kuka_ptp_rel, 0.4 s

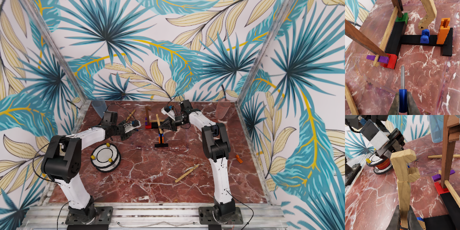R joints 16 133 103 -34 -69 -43, 434 -11 129, -12 94 -32, 94 1 -33, 11. L joints -9 106 62 -7 34 58, 426 143 93, 43 -63 -65, -90 -31 -30, 10. Camera -110 -60 911, 63 -2 -78, 0 -100 2

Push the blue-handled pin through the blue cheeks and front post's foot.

R: PTP_REL {A1 0.00, A2 -0.34, A3 -0.93, A4 1.30, A5 -0.12, A6 1.10}
R: GRIP(0.0)
L: PTP_REL {A1 -3.02, A2 6.51, A3 2.25, A4 2.22, A5 1.27, A6 5.21}
L: GRIP(0.0)
